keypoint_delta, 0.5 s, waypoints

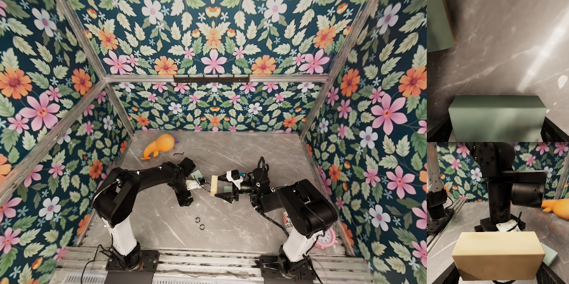R 1 698 365, -100 5 8, 8 2 100, 75. L -166 837 386, 6 100 1, 41 -1 -91, 92. Camera 853, -2 74 67, 100 3 0

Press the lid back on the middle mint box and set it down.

R500500500500500505500500496 L500500500496500513506500489
